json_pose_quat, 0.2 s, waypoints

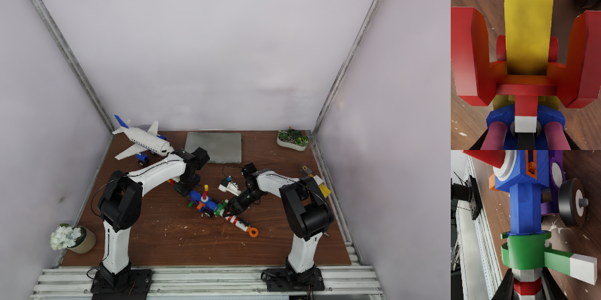R 228 -67 65, -30 73 -62, 60 -36 -71, 28. L 332 105 65, 10 15 -98, 84 -54 0, 52. Camera -120 -53 896, 63 -1 -78, -1 -100 1
{"right": {"position": [0.228, -0.067, 0.065], "rotation": [0.436, -0.825, -0.360, -0.009], "gripper": 0.028}, "left": {"position": [0.332, 0.105, 0.065], "rotation": [0.042, -0.873, -0.478, -0.082], "gripper": 0.052}}

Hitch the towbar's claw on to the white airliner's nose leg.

{"right": {"position": [0.228, -0.072, 0.066], "rotation": [0.434, -0.825, -0.362, -0.013], "gripper": 0.014}, "left": {"position": [0.330, 0.102, 0.065], "rotation": [0.044, -0.872, -0.481, -0.082], "gripper": 0.041}}
